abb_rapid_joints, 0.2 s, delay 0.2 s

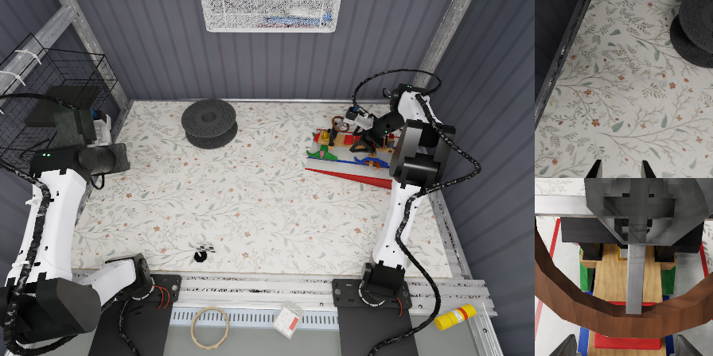R joints -13 131 113 -70 -36 -88, 465 -311 82, 16 56 -81, 97 -26 1, 70. L joints 12 57 61 -54 0 -1, 266 360 226, 63 14 -76, 21 -98 0, 28. Camera -189 -47 818, 56 3 -83, 3 -100 -1
T_ROB_R: MoveAbsJ [-12.8,131.4,113.4,-69.9,-36.0,-87.7], vmax, fine, tool0;
T_ROB_R: g_MoveTo 69.9;
T_ROB_L: MoveAbsJ [11.6,57.4,61.3,-54.1,-0.1,-0.6], vmax, fine, tool0;
T_ROB_L: g_MoveTo 27.7;

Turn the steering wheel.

T_ROB_R: MoveAbsJ [-13.3,131.1,119.2,-76.3,-35.8,-87.6], vmax, fine, tool0;
T_ROB_L: g_MoveTo 28.4;
